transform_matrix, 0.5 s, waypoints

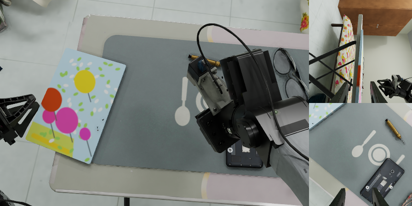R 268 -63 132, 26 32 -91, 76 -65 -1, 41. L 253 313 4, 79 -61 -3, 6 2 100, 35. Camera -1 -23 860, 35 9 -93, 25 -97 0
right matrix: 0.589 0.764 0.263 0.268 0.694 -0.645 0.320 -0.063 0.415 -0.006 -0.910 0.132; gripper: 0.041
left matrix: 0.608 0.056 0.792 0.253 0.792 0.025 -0.610 0.313 -0.054 0.998 -0.029 0.004; gripper: 0.035

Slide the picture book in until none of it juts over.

right matrix: 0.588 0.765 0.264 0.268 0.695 -0.644 0.319 -0.063 0.414 -0.004 -0.910 0.132; gripper: 0.042
left matrix: 0.563 0.168 0.809 0.252 0.827 -0.108 -0.552 0.337 -0.006 0.980 -0.200 0.007; gripper: 0.036
